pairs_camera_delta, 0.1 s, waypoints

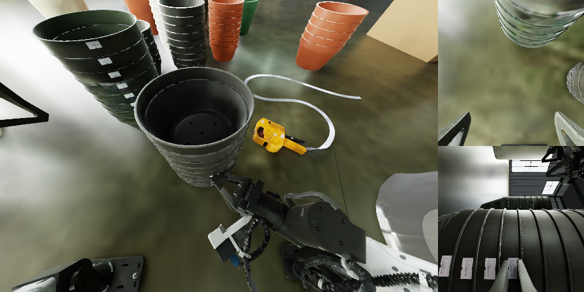R -5 79 282, -87 -44 25, 1 -51 -86, 10. L -348 -50 200, -4 4 100, 100 -1 4, 94. Camera 456, 3 -51 -86

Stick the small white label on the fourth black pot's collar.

R: position x=-2 y=-1 z=+0 rotation rx=+0.0 ry=-0.4 rz=-0.2 grip=-4 | L: position x=+0 y=+0 z=+0
